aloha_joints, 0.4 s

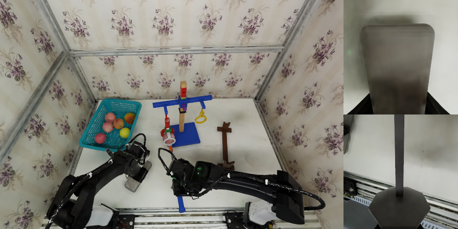R joints 66 87 65 -51 -7 63, 104 3 112, 0 30 -95, 9 -95 -30, 20. L joints -24 81 41 -42 0 5, 214 205 27, 11 -6 -99, -49 -87 -1, 62. Camera -113 27 923, 63 0 -78, -2 -100 -1
[-0.424, 1.409, 0.714, -0.742, 0.008, 0.084, 0.66, 1.160, 1.526, 1.131, -0.892, -0.131, 1.105, 0.21]

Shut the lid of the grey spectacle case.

[-0.416, 1.386, 0.687, -0.720, 0.023, 0.098, 0.59, 1.160, 1.526, 1.131, -0.892, -0.131, 1.105, 0.09]
